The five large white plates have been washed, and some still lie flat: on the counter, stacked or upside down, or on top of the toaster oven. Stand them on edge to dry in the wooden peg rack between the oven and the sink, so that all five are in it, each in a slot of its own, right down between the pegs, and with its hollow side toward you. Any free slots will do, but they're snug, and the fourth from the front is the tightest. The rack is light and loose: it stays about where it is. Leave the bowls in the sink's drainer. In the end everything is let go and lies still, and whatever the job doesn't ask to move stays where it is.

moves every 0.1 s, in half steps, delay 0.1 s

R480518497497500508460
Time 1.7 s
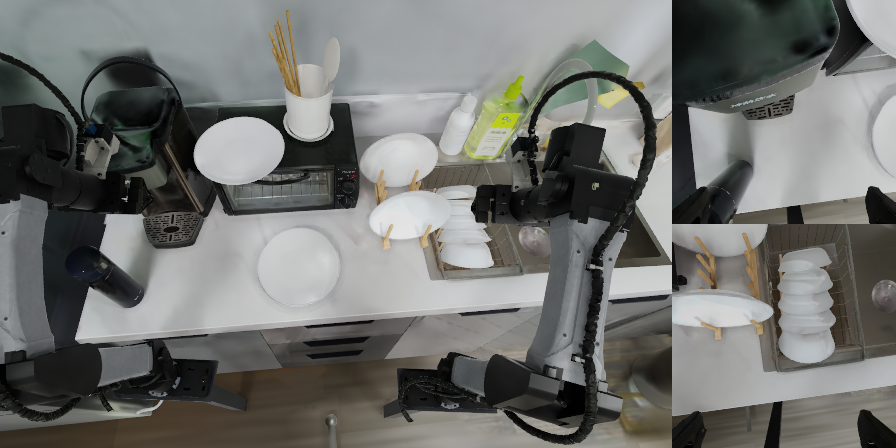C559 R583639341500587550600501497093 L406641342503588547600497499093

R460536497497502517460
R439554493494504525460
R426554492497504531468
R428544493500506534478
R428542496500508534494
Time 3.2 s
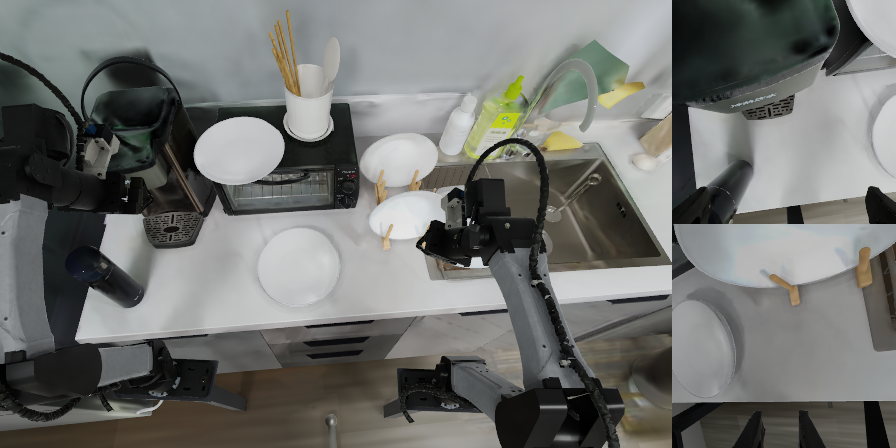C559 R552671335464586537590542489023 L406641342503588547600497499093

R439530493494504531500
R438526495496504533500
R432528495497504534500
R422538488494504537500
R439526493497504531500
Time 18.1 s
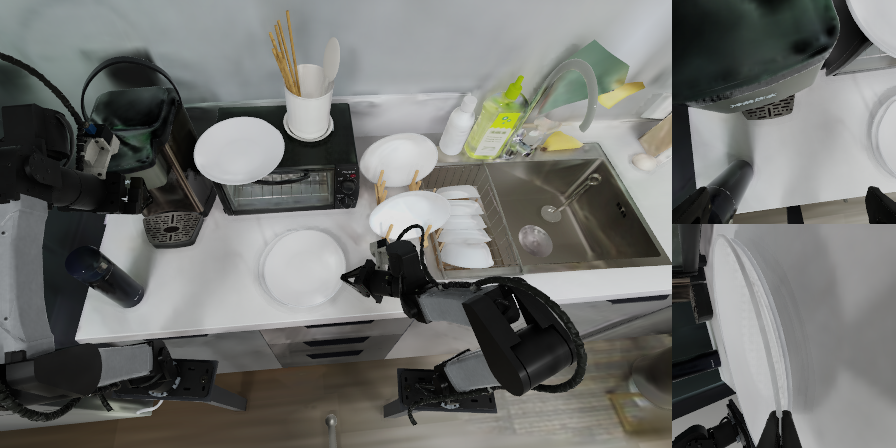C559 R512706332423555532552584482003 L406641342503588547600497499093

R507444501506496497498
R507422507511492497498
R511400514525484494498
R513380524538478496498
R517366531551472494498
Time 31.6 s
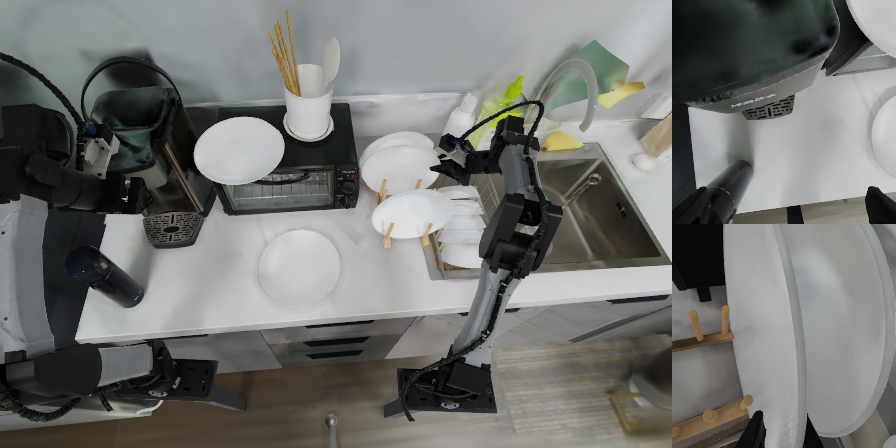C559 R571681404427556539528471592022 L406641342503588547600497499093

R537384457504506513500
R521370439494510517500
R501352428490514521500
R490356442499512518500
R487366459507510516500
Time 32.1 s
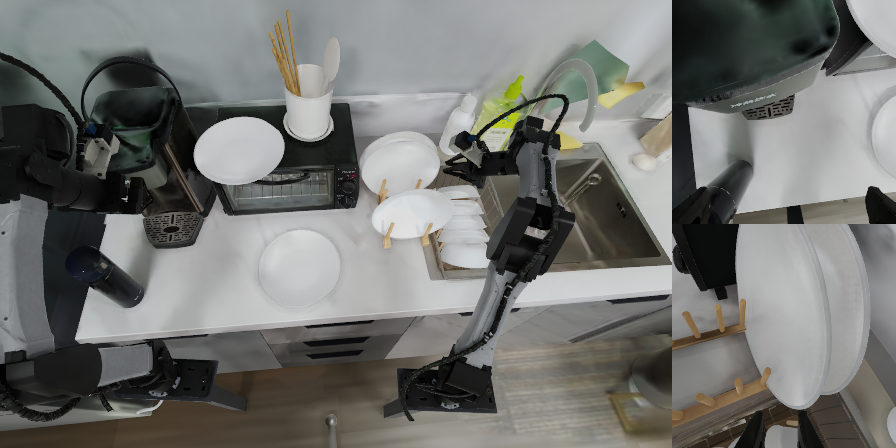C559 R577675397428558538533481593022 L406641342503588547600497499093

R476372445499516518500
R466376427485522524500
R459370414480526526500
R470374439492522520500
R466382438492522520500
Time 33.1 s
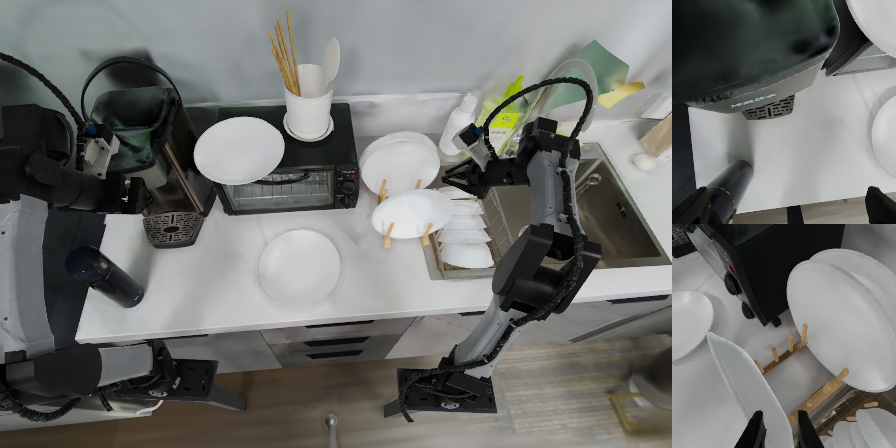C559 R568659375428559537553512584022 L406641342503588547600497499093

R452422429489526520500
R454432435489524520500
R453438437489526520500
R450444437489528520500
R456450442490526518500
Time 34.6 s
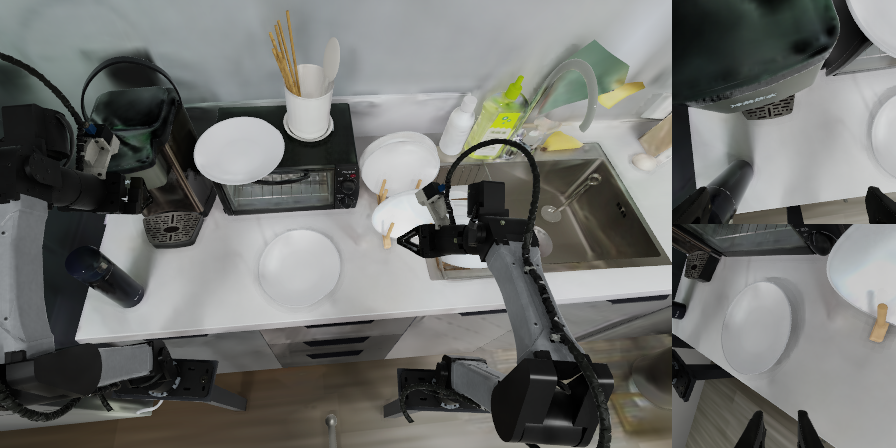C559 R541670337432566532573557538022 L406641342503588547600497499093

R452492483492528525500
R453492487493524524500
R452494495492526525500
R452498503492526528500
R453494504494524528500
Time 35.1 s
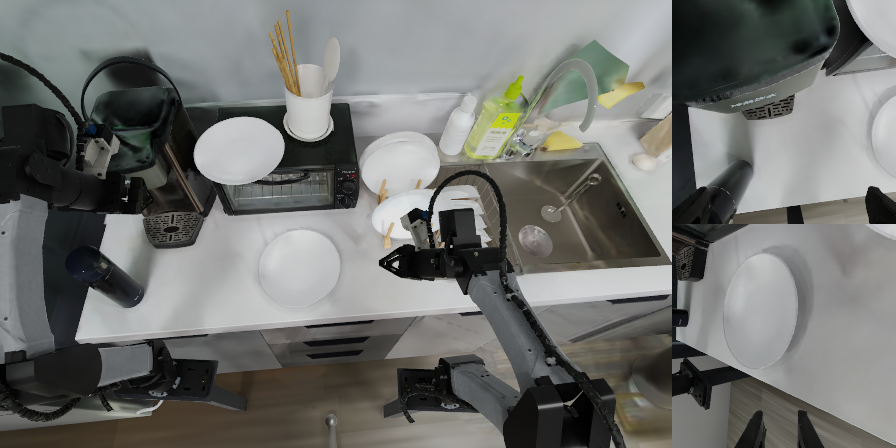C559 R533681329432568528573566517022 L406641342503588547600497499093

R451496513493524530500
R445494524493524530500
R448492527496522530500
R449492531494520528500
R453484536497518528500
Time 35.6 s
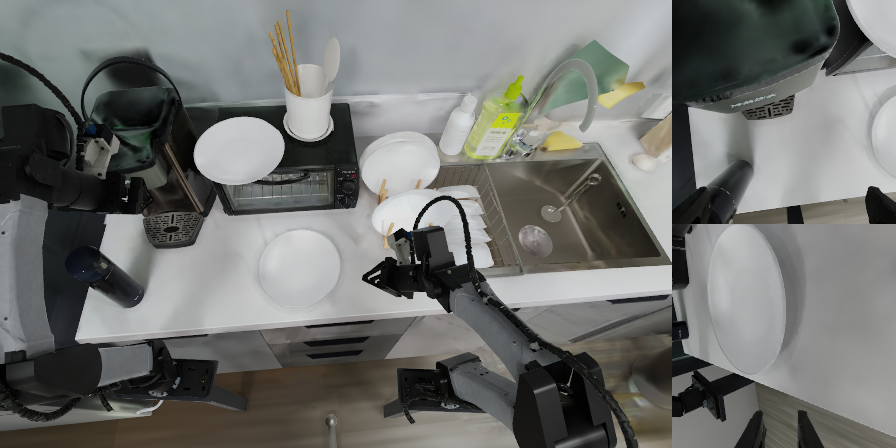C559 R525694325432569524570571495022 L406641342503588547600497499093

R453476538500516528500
R459472536504514527500
R465462533509510525500
R468456533510508524500
R469454531510506524500
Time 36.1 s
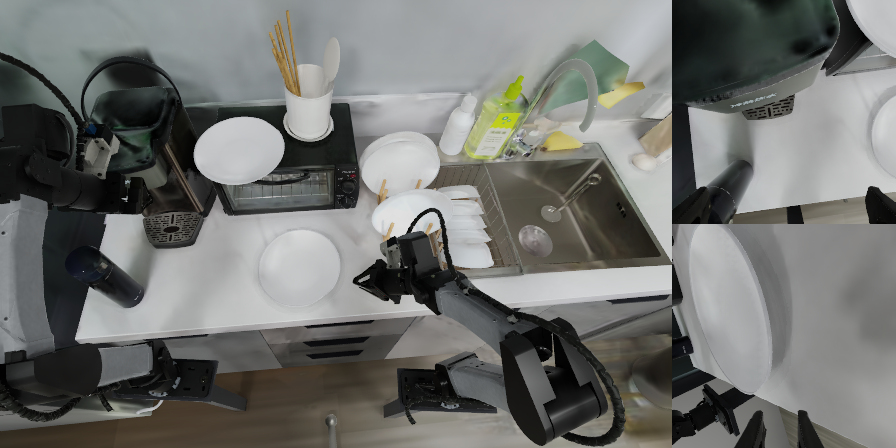C559 R520702327430568523566573482022 L406641342503588547600497499093

R469458528509506523500
R472460526507504521500
R470460524509504520500
R472458526509504520500
R473456524510502521500
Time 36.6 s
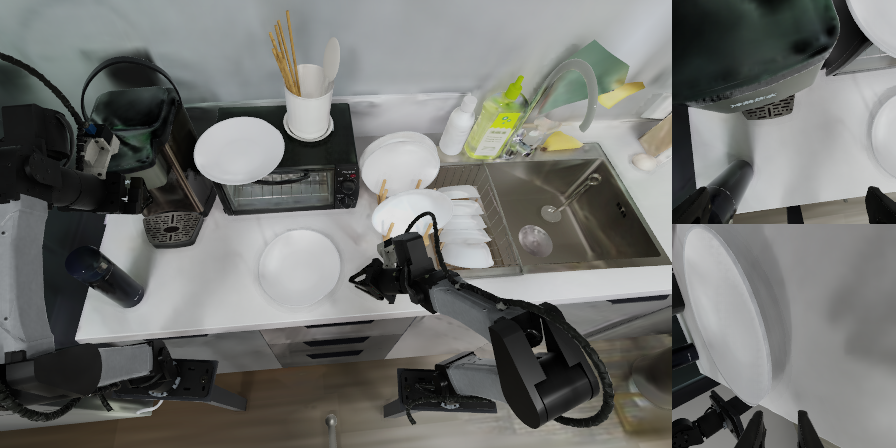C559 R518704328430567523563574477022 L406641342503588547600497499093

R477452523511502520500
R479448521513500518500
R480446520514498517500
R480446520514498517500
R480446520514498517500
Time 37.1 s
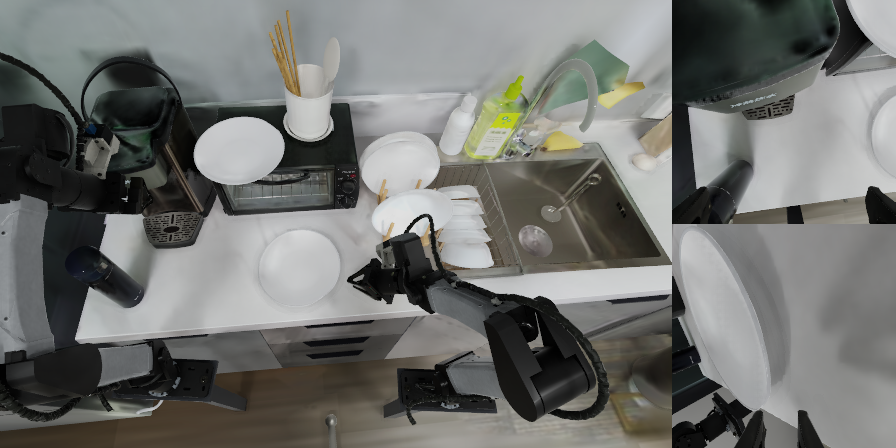C559 R517705328429567523562574475022 L406641342503588547600497499093

R482448518514498517500
R485454516511498514500
R489468511507498510500
R494480509504498504500
R497490506
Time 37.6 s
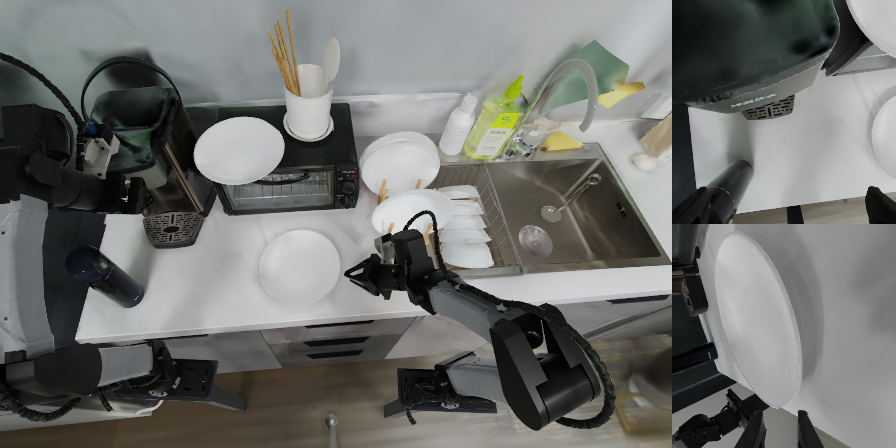C559 R515700330425561526557579479022 L406641342503588547600497499093

R501498504
R503502500
R503502500
hold
hold
R501504499
R503504497
R501504499
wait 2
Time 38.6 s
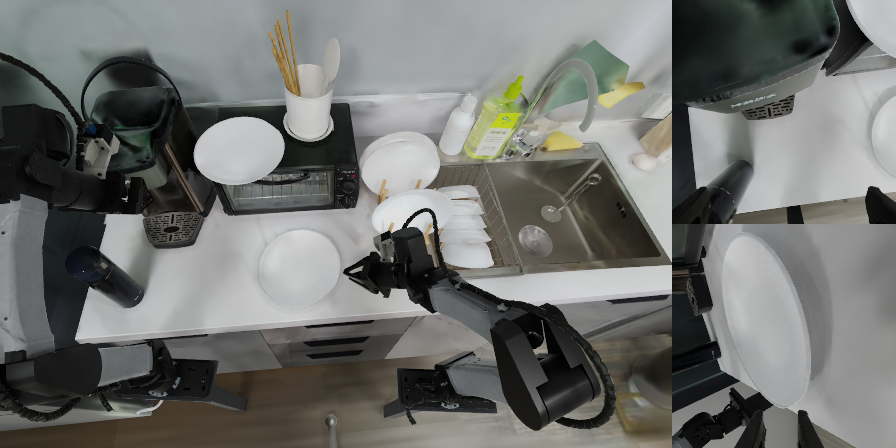C559 R514698331424560526556580480022 L406641342503588547600497499093

hold
R501516501503502506500
R500532503506502511500
R497550503509500517500
R496562504506500520500
R493536507507500518500
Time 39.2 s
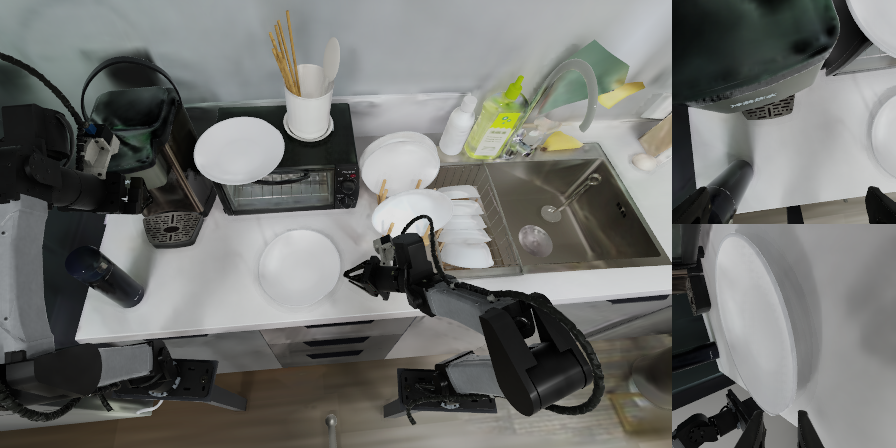C559 R515704331423557527554582481022 L406641342503588547600497499093

R482510513511500517500
R475496517513500516500
R479500510506502511500
R479510501501500507500
R480508500
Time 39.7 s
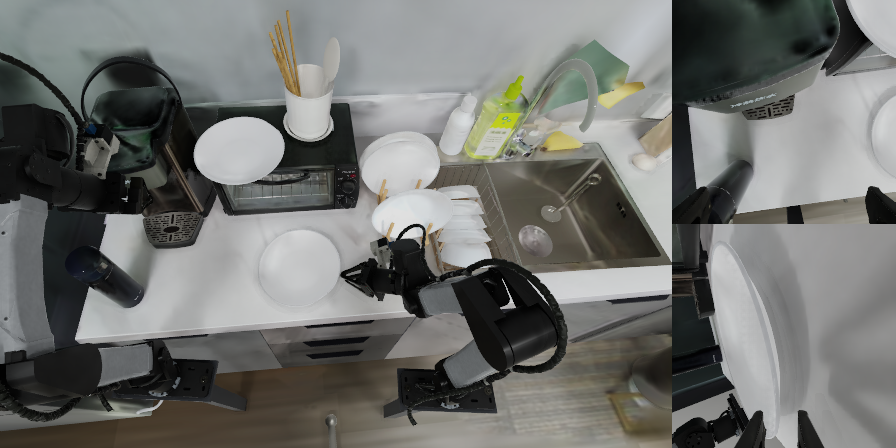C559 R512708333419551529549586485022 L406641342503588547600497499093

R480512500
R483514503
R484512507
R484510510
R483508511
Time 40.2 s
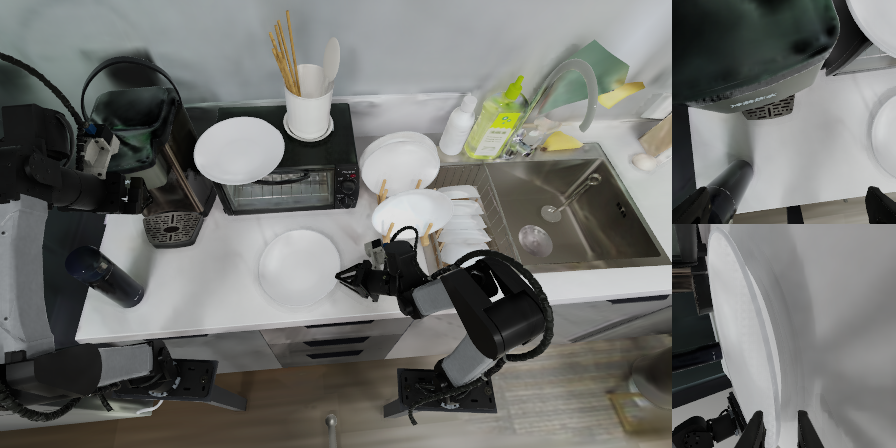C559 R509710333418550528548587486022 L406641342503588547600497499093

R486506509
R492506506
R496506504
R497506503
R497506503
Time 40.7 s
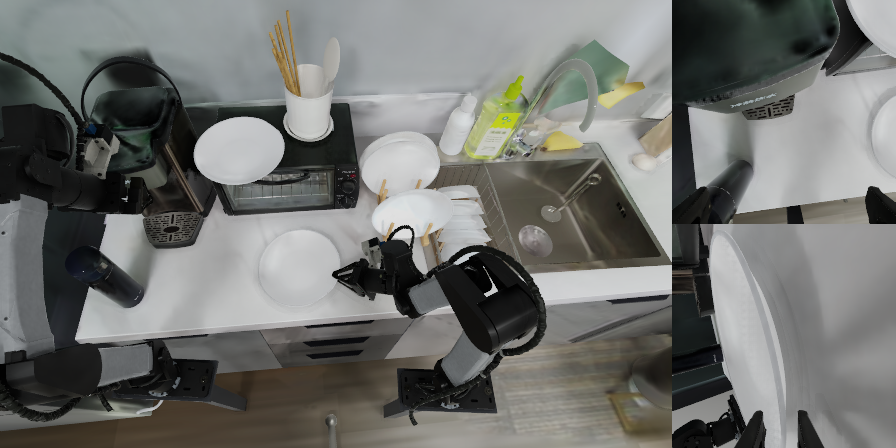C559 R508710334418549529548587487022 L406641342503588547600497499093

R499506501
R499506501
hold
hold
hold
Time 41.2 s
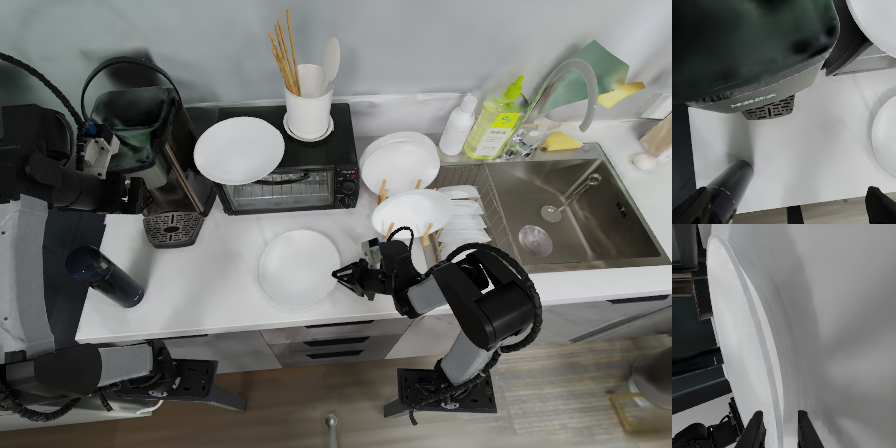C559 R507711335418549530547587485022 L406641342503588547600497499093

hold
hold
hold
R500502497497500500479
R500502497497500500479
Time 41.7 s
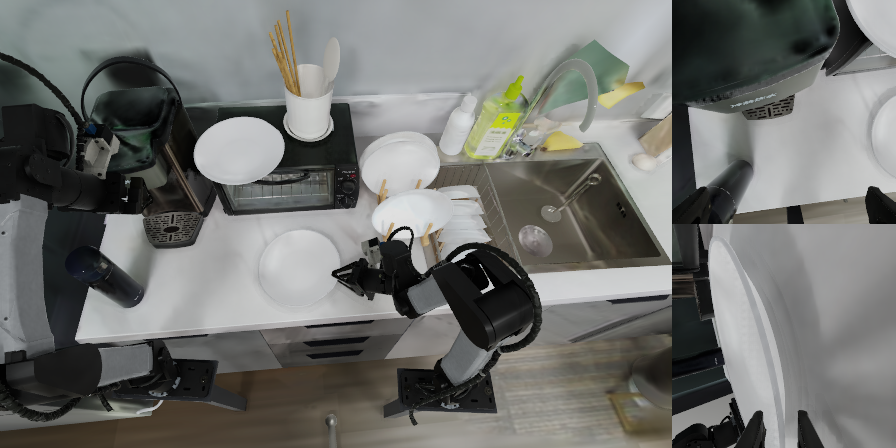C559 R507711335418549530547587485015 L406641342503588547600497499093

R500502497499500499494
hold
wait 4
R503484497
R503468497
R507444496506498497497
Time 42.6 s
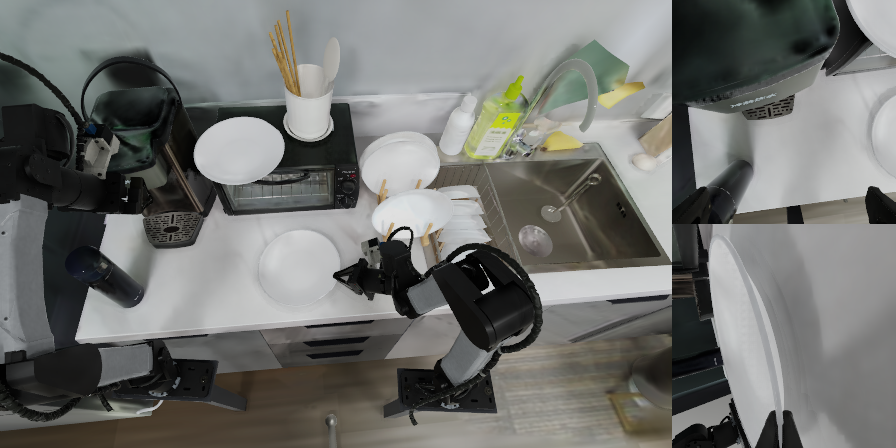C559 R507711334419550530548587485004 L406641342503588547600497499093

R508422497513496496497
R513400501528492494497
R514378508542486494497
R516362518555482493497
R518356521562478491497
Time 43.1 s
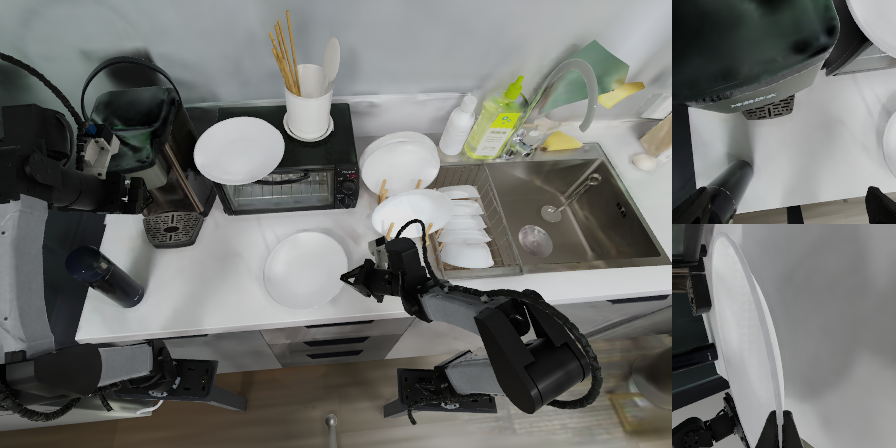C559 R512701330423556530556582488004 L406641342503588547600497499093

R527356524565478486497
R531360525565476483497
R533360527565476483497
R533358530565474483497
R534354534565472483497
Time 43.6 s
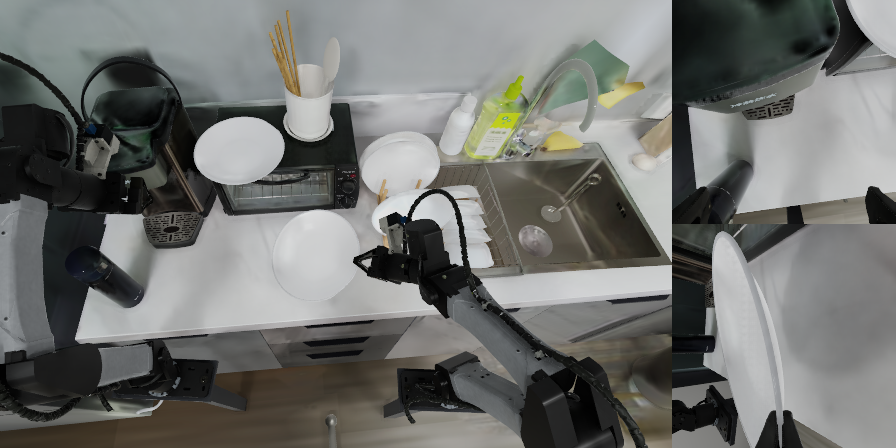C559 R519681333427557539566574516004 L406641342503588547600497499093

R534350537566470481497
R533346538568468483497
R530346535568464486497
R528352534565462486497
R528358534564460484497
